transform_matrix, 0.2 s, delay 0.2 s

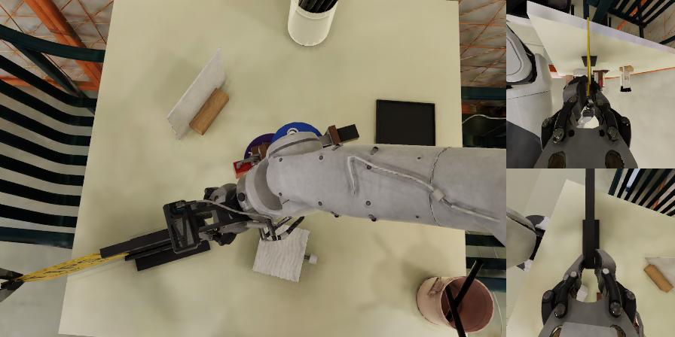R 286 81 160, -26 65 -71, 93 36 -1, 17. L 176 382 131, 24 -68 -69, 94 34 -1, 3. Camera 215 -20 915, 23 2 -97, 7 -100 0
right matrix: -0.250 0.934 -0.257 0.286 0.665 0.358 0.655 0.081 0.703 -0.007 -0.711 0.160; gripper: 0.017
left matrix: -0.244 0.939 0.244 0.176 0.650 0.345 -0.678 0.382 -0.720 -0.006 -0.694 0.131; gripper: 0.003

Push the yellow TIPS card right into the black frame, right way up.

right gripper: 0.000
left matrix: -0.257 0.938 0.234 0.178 0.681 0.348 -0.645 0.378 -0.686 -0.007 -0.728 0.133; gripper: 0.000
